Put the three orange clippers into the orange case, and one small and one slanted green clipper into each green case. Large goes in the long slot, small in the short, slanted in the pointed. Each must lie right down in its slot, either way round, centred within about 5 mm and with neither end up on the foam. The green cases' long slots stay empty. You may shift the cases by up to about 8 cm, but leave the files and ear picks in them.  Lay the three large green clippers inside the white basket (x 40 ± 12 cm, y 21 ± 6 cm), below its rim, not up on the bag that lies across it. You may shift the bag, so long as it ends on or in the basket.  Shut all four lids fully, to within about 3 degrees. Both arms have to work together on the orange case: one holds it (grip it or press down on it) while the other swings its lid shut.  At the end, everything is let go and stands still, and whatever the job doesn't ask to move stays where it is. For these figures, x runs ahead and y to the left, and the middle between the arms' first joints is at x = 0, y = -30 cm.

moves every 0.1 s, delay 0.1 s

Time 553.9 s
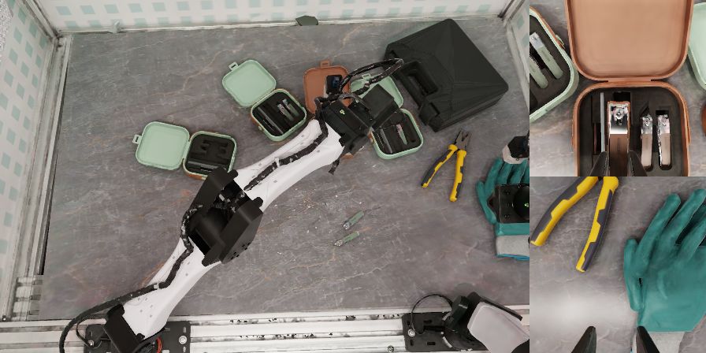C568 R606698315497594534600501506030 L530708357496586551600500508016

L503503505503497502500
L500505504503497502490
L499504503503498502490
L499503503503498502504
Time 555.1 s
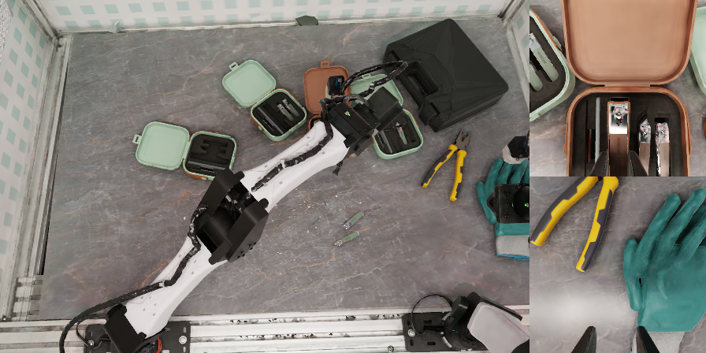C568 R606698315497594534600501506030 L531710358493585553599502511016

L501498501
L501498501
L500498500500500500490
hold
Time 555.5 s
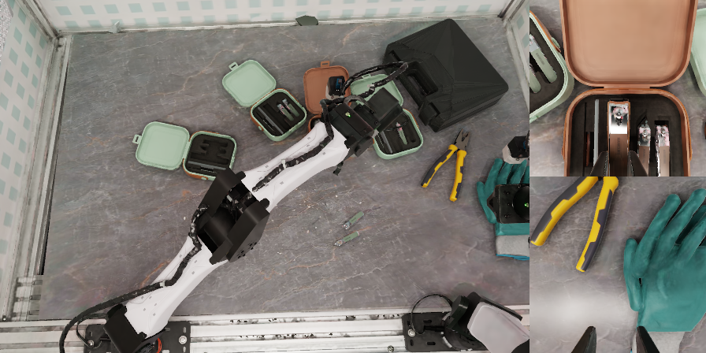C568 R606698315497594534600501506030 L531711359493584554599502511016

L500498500500500500504
hold
hold
L500498500500500500490
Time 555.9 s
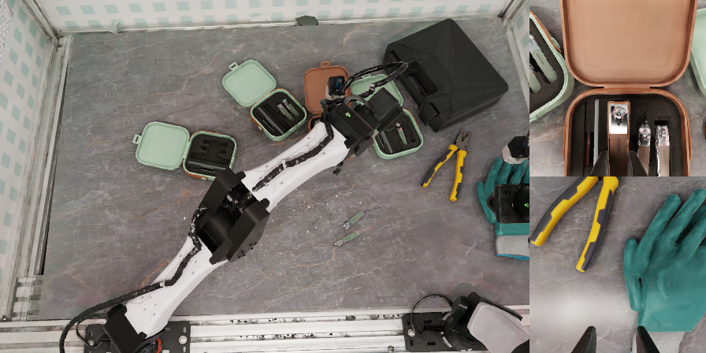C568 R606698315497594534600501506030 L531711359493584554599502511016

L502500499
L504503498500500500504
L505505497
L504509497
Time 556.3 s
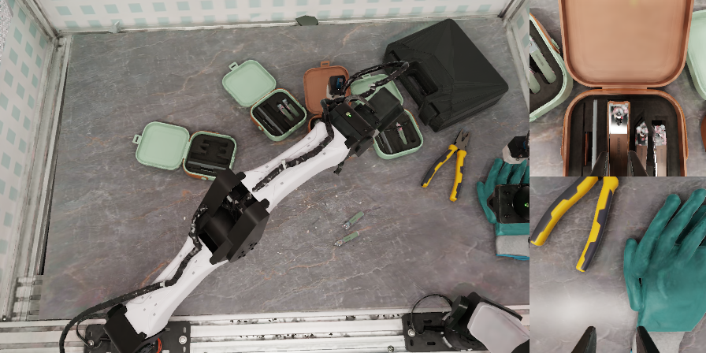C568 R606698315497594534600501506030 L532710359493584554599501511016

L502512498499499500490
L500511500
L500509501500499500504
L500508501
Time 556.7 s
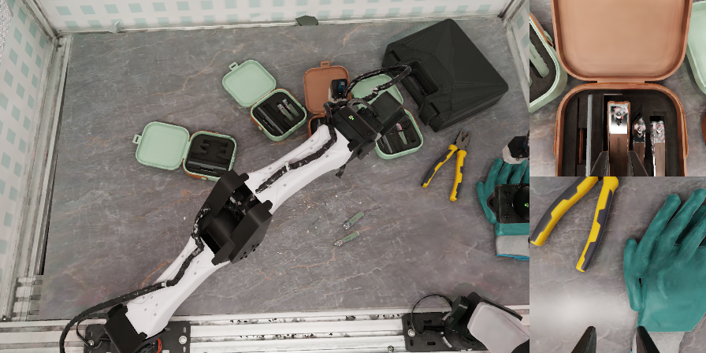C568 R606698315497594534600501506030 L533712358493584554599501511016

L499508501
L499508500500500500490
L499508500
L499506500500500500504
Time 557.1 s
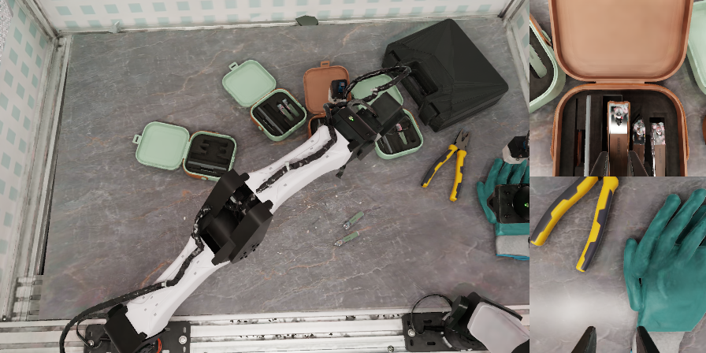C568 R606698315497594534600501506030 L533713358493584554599501511016

L499504498
L499504497498500500490
L499504497
L499503496497500501504
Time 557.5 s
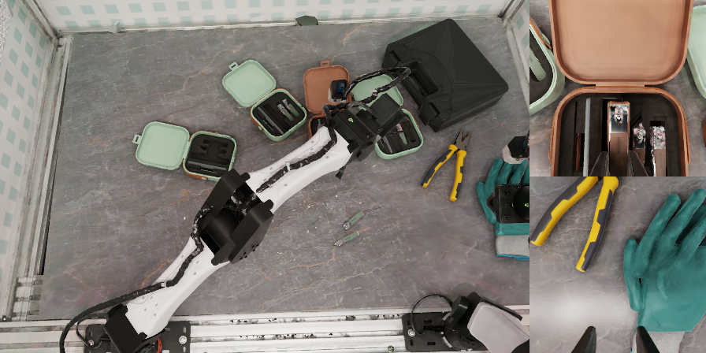C568 R606698315497594534600501506030 L533713359493583556599501512015

L500503496
L500503496
L500503498498501500490
L500502500
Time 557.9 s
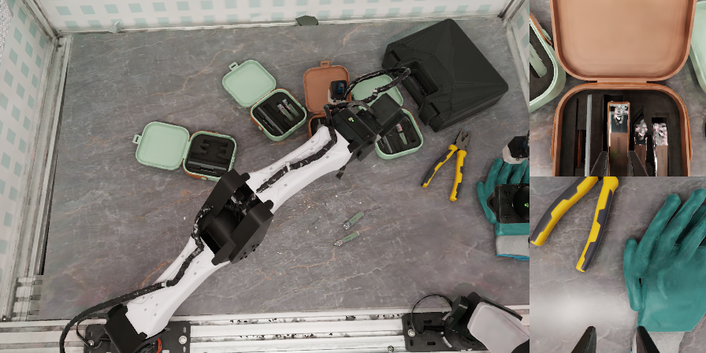C568 R606698315497594534600501506030 L533713358493584554599501512016

L500502500500500500504
L501502499
L501502499
L500502500500500500490
